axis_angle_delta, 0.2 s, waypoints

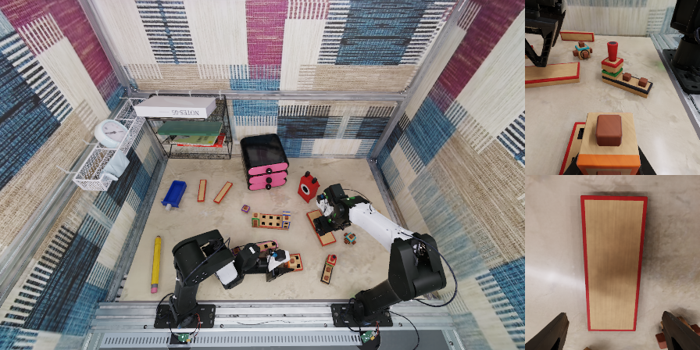R 300 -227 63, 18 5 -98, 32 -95 1, 85. L 157 -63 46, 10 -96 -27, -99 -10 0, 31. Camera -105 47 911, 63 -1 -78, -1 -100 1

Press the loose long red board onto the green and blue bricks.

right position: 0.9 0.2 -1.1; rotation: 0.56 -0.67 -0.48 2.4; gripper: 8.5
left position: 0.0 0.0 0.0; rotation: -0.63 0.78 0.05 0.1; gripper: 0.0
